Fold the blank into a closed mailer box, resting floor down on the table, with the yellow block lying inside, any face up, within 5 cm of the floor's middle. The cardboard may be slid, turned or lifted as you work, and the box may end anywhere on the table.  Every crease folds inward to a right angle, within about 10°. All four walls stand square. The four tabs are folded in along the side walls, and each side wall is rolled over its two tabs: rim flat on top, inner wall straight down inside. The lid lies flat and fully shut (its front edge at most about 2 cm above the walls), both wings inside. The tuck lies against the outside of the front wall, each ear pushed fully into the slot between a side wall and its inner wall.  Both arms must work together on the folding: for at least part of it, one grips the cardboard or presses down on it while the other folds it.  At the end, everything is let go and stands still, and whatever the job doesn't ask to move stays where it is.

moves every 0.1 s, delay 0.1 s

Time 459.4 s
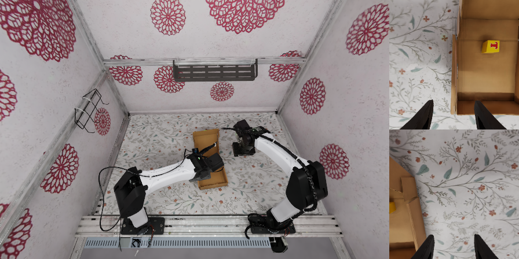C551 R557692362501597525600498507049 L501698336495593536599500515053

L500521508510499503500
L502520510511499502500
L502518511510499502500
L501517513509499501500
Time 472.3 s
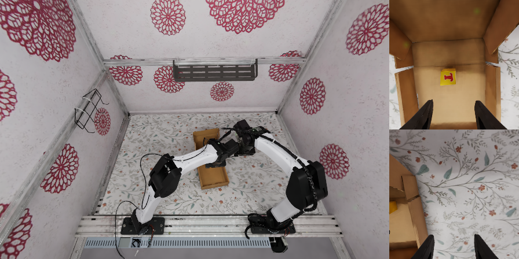C551 R557692362501597525600498507049 L522705355495595532600502509053

L499502503
L499502503
L499502503
L499502502
L499502502
L499502502
L499502502
L499502502
L499502502
L500502502
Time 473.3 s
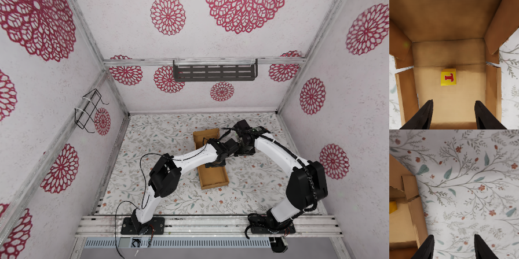C551 R557692362501597525600498507049 L521705355496595531600502509054

hold
L502501500
hold
hold
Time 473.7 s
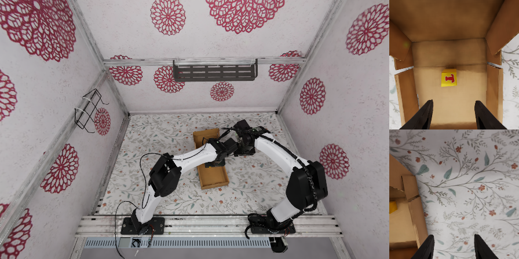C551 R557692362501597525600498507049 L521706355496595529600501509054

hold
L498507502500498500500
L495514503500497500500
L492521504500495500500
L488526504500493500500
L491528505500494500495
L495526507501496499495
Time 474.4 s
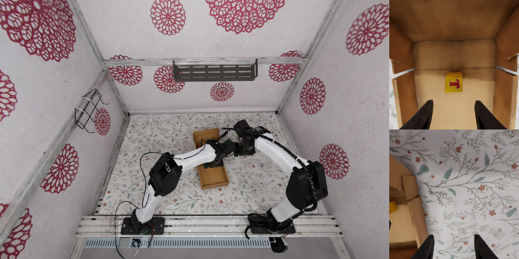C551 R557692362501597525600498507049 L518710356494596528599502512053

L499520507502497499500
L499518506
L499515505
L498515504
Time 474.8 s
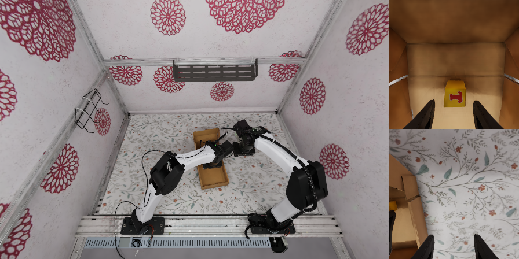C551 R557692362501597525600498507049 L518716358495596529599501514049

L496515504
L496514503
L496513503
L496512502
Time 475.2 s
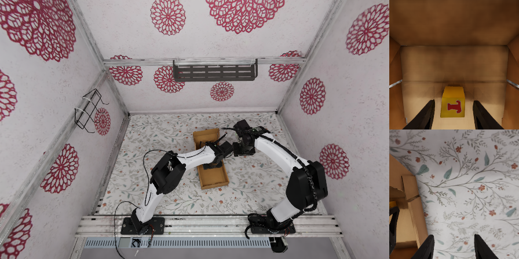C551 R557692362501597525600498507049 L519718359495596529599501515049

L495512502
L495512501
L495510501
L495509500
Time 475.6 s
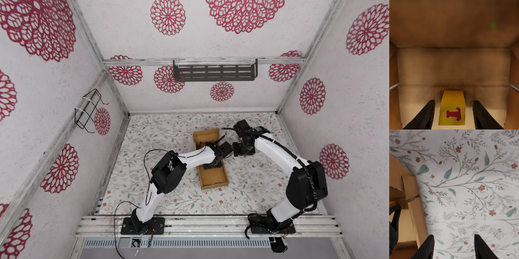C551 R557692362501597525600498507049 L519720359495595529599500515049

L495507499
L495507499
L495506499
L495506499
L495506499
L495506499
L495506499
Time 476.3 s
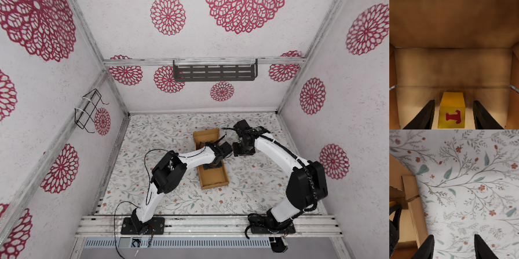C551 R557692362501597525600498507049 L519721359495595529599500515049

L496505499
L497502501
L498501502
L499500502
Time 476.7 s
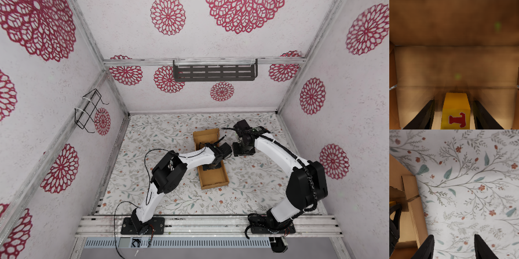C551 R557692362501597525600498507049 L518722359494596529599501515049

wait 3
L500500500500500500494
L501500500500500500494
L501500500500500500488
L501500500500500500488
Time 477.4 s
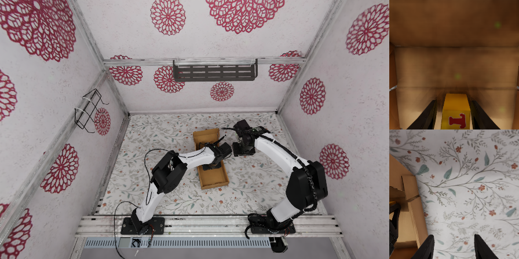C551 R557692362501597525600498507049 L518722359495596529599501515042

L501500501500500500488
L501499501500500500488
L502499501500500500488
L502498501501500500488
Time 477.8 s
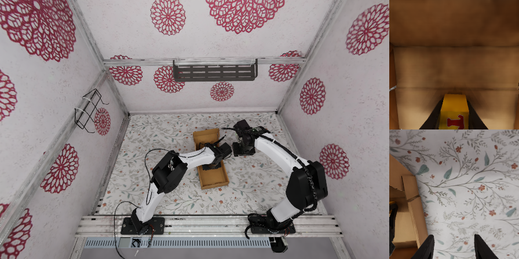C551 R557692362501597525600498507049 L518722359494596529599501515027

L502498501501500500494
L502498501501500500494
L502498501501500500494
L502499501500500500504
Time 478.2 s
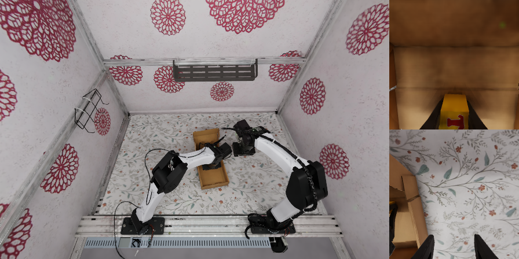C551 R557692362501597525600498507049 L518722359494596529599501515026

L502498501
L502498501
L502498501
L503498501
L502498501
L502498501
L502498501
L503498501
L502498501
L503498501
L502498501
L502495501
L503492500
L503489499
L503486498
L504487492
L505486486
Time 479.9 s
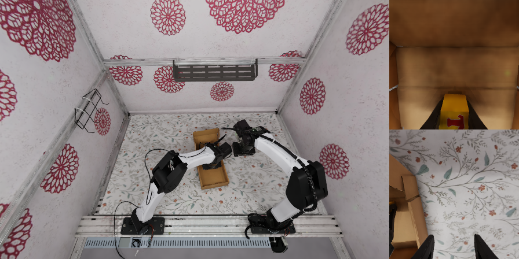C551 R557692362501597525600498507049 L518721359494596528599502515026

L506485482
L506484478
L506485475
L505485474
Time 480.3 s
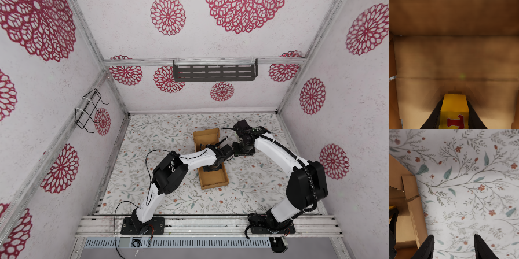C551 R557692362501597525600497507049 L518722355492596527599503516026

L506485475502499497500
L506485478503499497500
L505486482502499497500
L504486488502499497500
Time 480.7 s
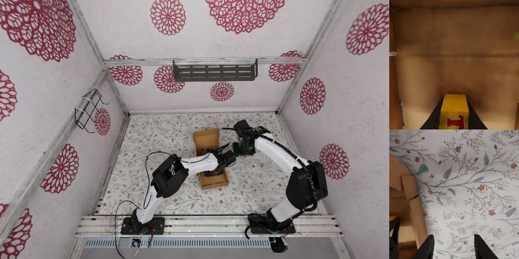C551 R557692362501597525600497507049 L519722349491596528599504515026

L504488492502499496500
L503491492502500496500
L504492492502500497500
L504495491
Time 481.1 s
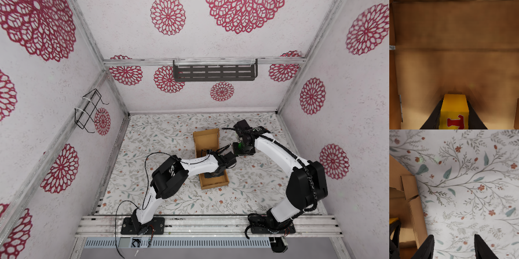C551 R557692362501597525600497507049 L519722348492595529599503516026

L504498490
L503499491
L503499491
L503499490
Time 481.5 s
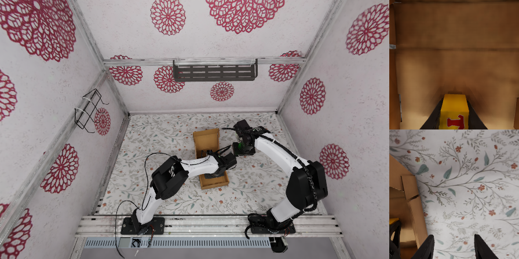C551 R557692362501597525600497507049 L519722348492595531599503517026

L503499490
L502499490
L502499490498501498500
L502499490498501498500
L502499490498501498500
L502499490498501498500
L502499490498501498500
L503499491
L503499491
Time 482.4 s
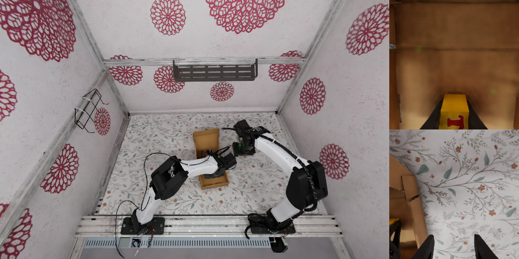C551 R557692362501597525600498507049 L519722348493595532599502517026

L503499491
L503499491
L502499492
L501499495
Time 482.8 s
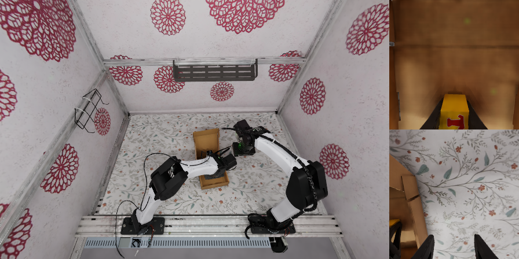C551 R557692362501597525600498507049 L520722346493595532599501516026

L500499498
hold
hold
hold
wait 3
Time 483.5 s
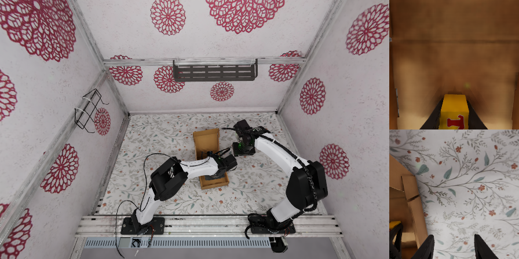C551 R557692362501597525600498507049 L520722346494595531599501516026

hold
hold
L499499500
L499499501500500501524
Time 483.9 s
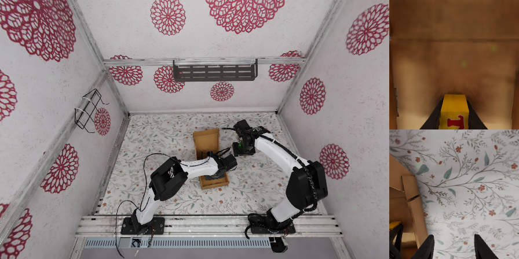C551 R557692362501597525600498507049 L520722345494595530599501516026

L499499501500500501524
L500499502501500500515
L502499504
L503499504
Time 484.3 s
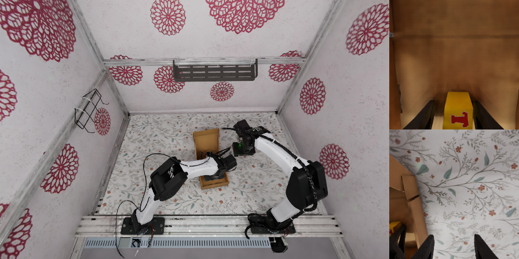C551 R557692362501597525600498507049 L520722344494596528599502516049

L502499504
L502493503
L503486502
L503480501
L503474501
L506465503505500498500
L507458505507499498500
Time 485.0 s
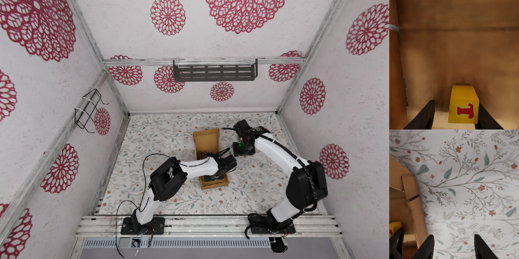C551 R557692362501597525600498507049 L519721342492596525599504515049

L507454506508499498500
L505455506509499498500
L502461508512499500494
L499467511514498501494
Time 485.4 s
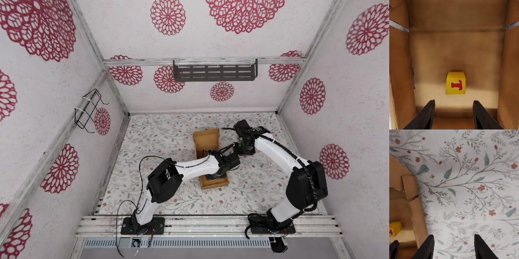C551 R557692362501597525600498507049 L521711341494596527599502514048

L500471514517498501493
L500472516518498501500
L501470517519498500500
L501470518520498500500
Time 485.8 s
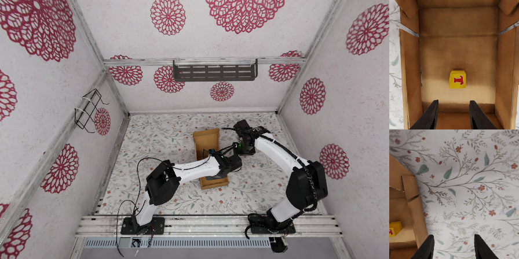C551 R557692362501597525600498507049 L520707340491594534599504514040

L501474517517498500500
L501479515513498499500
L501483514510498499500
L501484513509499499500
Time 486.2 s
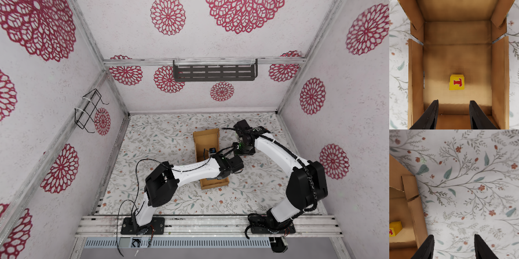C551 R557692362501597525600498507049 L520704342490590542599504515040

L501484513509499498500
L501484513509499498500
L501485512509499498500
L501485512508499498500
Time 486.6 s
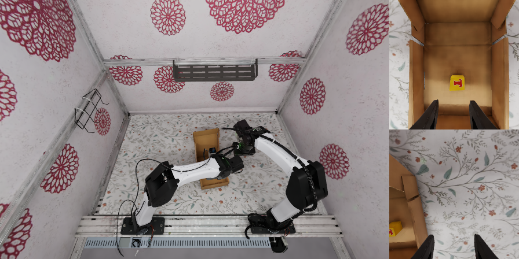C551 R557692362501597525600498507049 L520704342490590542599504515040

L501486512508499499500
L502487512508499499500
L502486512508499499500
L502486512508499499500
L502487512508499499500
L502487512508499499500
L502486512508499499500
L502486512508499499500
L502487512508499499500
L502487512508499498500
L499483522512499499494
L497479533516499500494
L495476541519499500488
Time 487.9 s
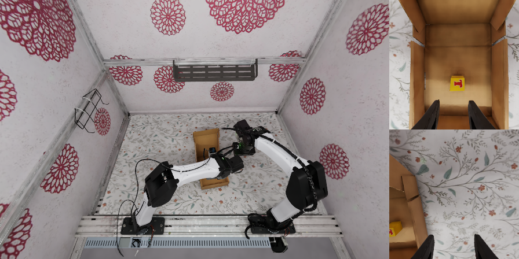C551 R557692362501597525600498507049 L520703342490590543599504515036

L493473547521499500488
L491472551522499501488
L490471551523499501488
L492475553523500501488
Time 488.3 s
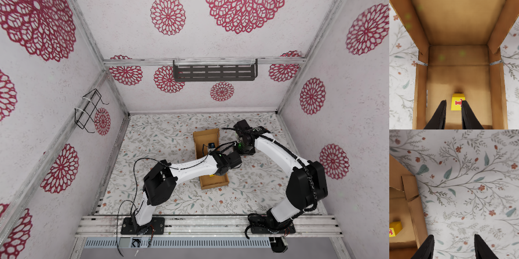C551 R557692362501597525600498507049 L518700351489584553599504515019

L492480555523500501491
L492482558524499501493
L492483559524499501495
L494484559524499501500
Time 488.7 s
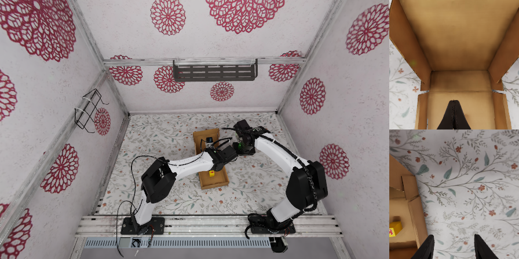C551 R557692362501597525600498507049 L515700363488576564599504514002

L495485559524499501500
L496488552520499501500
L497493543515498501500
L498499536511498502500
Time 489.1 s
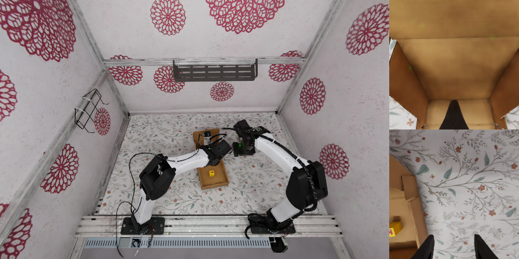C551 R557692362501597525600498507049 L513698376490567574599501513000

L497503533509497502500
L496504534506497501500
L496502536504497500500
L498500536503497499500
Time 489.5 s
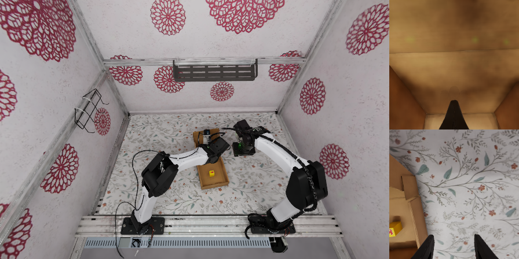C551 R557692362501597525600498507049 L512701382488566575599504513000

L500499534502498498500
L500503530500499498500
L498506527499499499500
L497508526499498499500
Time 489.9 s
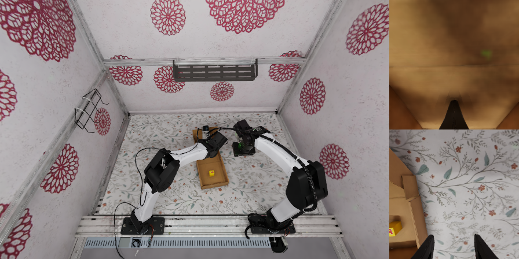C551 R557692362501597525600498507049 L512703389489568573599502514000

L497509525498498499500
L497510524498498500500
L497511524498499500500
L497512523498499500500
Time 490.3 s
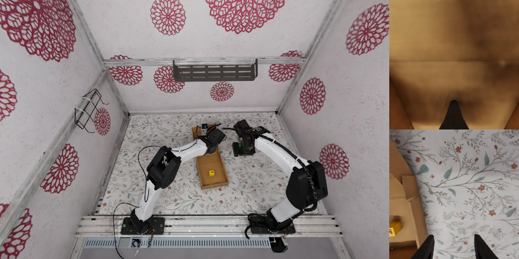C551 R557692362501597525600498507049 L511706393490572568599501514000

L497513522498499500500
L497514521498498500500
L496514521498498500500
L496515520498498500500
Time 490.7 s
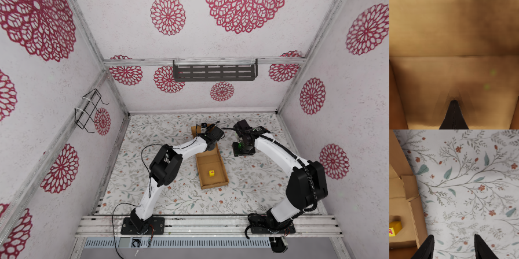C551 R557692362501597525600498507049 L511710396490576564599501514000

L496516519497498500500
L496516518498499500500
L496517518498499500500
L496517516498499500500
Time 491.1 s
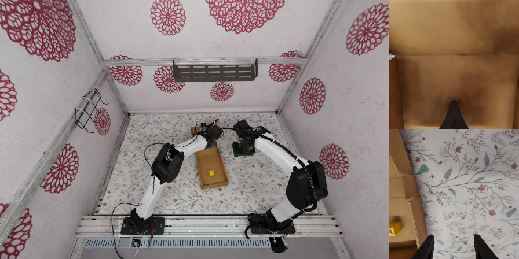C551 R557692362501597525600498507049 L511715398491580559599501514000

L497515517498498500500
L497512516
L497510515500498500500
L496510514
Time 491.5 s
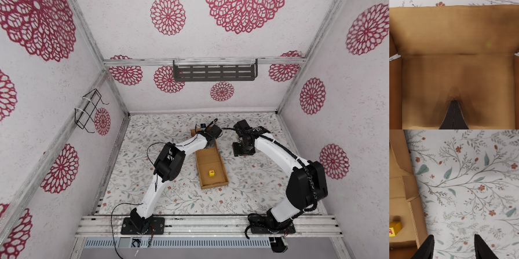C551 R557692362501597525600498507049 L511719399491583554599501514000

L496511514500498500500
L496511514
L496509514
L496507514503498501500
